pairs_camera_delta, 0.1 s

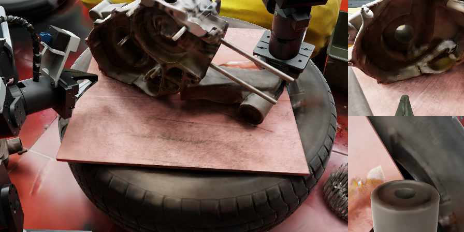R 223 -86 706, 14 49 86, 84 40 -36, 49. L -158 -71 632, 67 -31 68, 72 52 -47, 0. Camera 694, 2 -68 -74

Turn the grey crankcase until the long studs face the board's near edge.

R: position x=+0 y=+0 z=+0 rotation rx=+0.0 ry=+0.0 rz=+0.0 grip=-8 | L: position x=+1 y=-1 z=+2 rotation rx=+0.2 ry=-0.1 rz=+0.2
